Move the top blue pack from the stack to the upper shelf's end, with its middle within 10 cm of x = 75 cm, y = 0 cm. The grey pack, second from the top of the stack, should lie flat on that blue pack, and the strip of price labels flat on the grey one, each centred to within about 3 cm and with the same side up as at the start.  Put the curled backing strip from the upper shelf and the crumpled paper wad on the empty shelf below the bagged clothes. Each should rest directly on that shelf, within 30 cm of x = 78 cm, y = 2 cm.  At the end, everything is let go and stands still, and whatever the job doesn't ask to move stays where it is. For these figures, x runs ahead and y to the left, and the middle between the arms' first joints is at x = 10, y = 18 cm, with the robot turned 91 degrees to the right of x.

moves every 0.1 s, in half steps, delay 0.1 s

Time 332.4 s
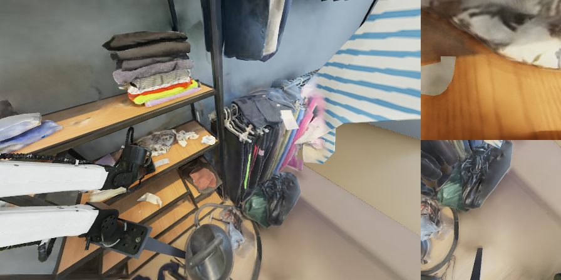C542 R630544293510588546598500479094 L407613339470566568592501540000

L524506482491528496500
L525494489491536496500
L528482493492544494500
L533476491494554495540
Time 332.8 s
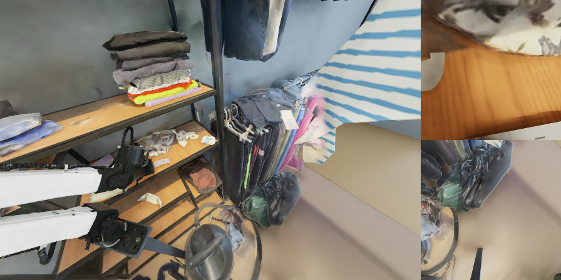C542 R630544293510588546598500479094 L409612337477569569595502531000

L544472492495564496540
L554474488497570496540
L559476483497574496527
L558480485500570496518
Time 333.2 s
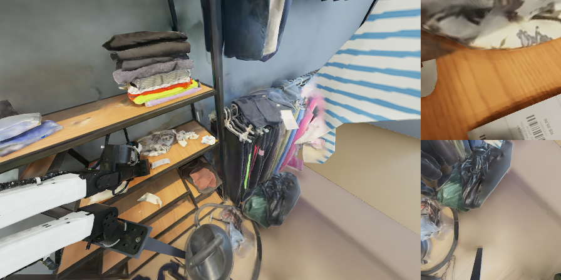C542 R630544293510588546598500479094 L410609335491571570599502511054

L554482488503564495505
L553486490503558493500
L548484496505546494500
L542482504508534493500
